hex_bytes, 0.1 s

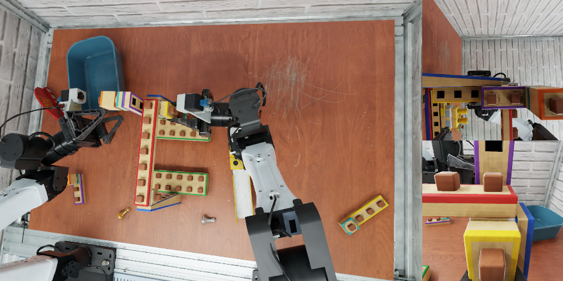R -177 521 118, -100 0 7, 7 0 100, 31. L -319 488 106, 89 0 45, 0 -100 0, 67. Camera 696, -16 98 10, 99 17 0

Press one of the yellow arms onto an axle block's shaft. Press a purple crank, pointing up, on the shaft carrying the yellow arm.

80080080080080080080C800800800800800800467
